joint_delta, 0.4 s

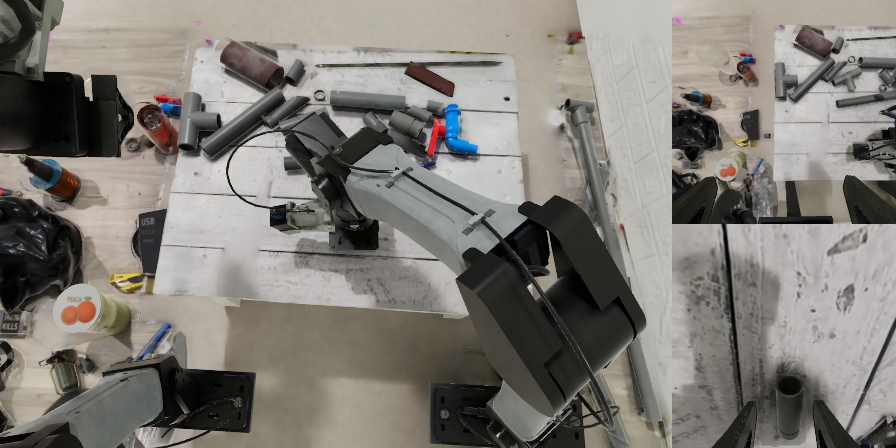R joints 42 110 72 -52 0 -52, 253 -6 19, 0 -1 -100, 100 7 0, 41. L joints 12 77 99 -84 7 10, 275 268 306, 47 -2 -88, 0 -100 2, 92. Camera 55 0 721, 28 3 -96, 5 -100 -1

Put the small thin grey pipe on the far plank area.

R502521483529499504501
